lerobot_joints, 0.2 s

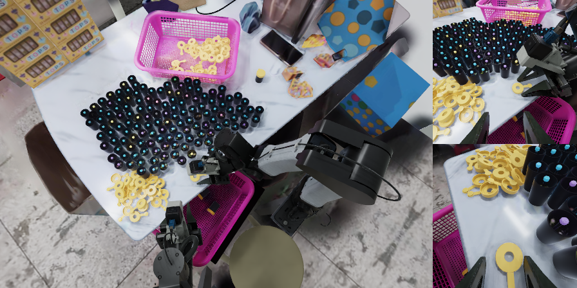R joints 13 94 21 27 -34 -29, 287 -65 20, 43 68 -59, 84 -55 -2, 44. L joints -36 54 17 9 5 2, 242 37 130, 67 -58 -46, -66 -75 1, 39. Camera 156 -1 762, 21 -23 -95, -73 -69 1
{"right_j1.pos": 13.0, "right_j2.pos": 94.0, "right_j3.pos": 21.4, "right_j4.pos": 26.8, "right_j5.pos": -34.3, "right_j6.pos": -28.9, "right_grip.pos": 47, "left_j1.pos": -36.1, "left_j2.pos": 53.6, "left_j3.pos": 17.0, "left_j4.pos": 8.7, "left_j5.pos": 4.7, "left_j6.pos": 2.1, "left_grip.pos": 42}

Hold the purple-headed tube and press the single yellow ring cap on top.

{"right_j1.pos": 14.6, "right_j2.pos": 96.5, "right_j3.pos": 21.9, "right_j4.pos": 30.0, "right_j5.pos": -30.6, "right_j6.pos": -25.3, "right_grip.pos": 48, "left_j1.pos": -36.1, "left_j2.pos": 53.6, "left_j3.pos": 17.0, "left_j4.pos": 8.7, "left_j5.pos": 4.7, "left_j6.pos": 2.1, "left_grip.pos": 41}
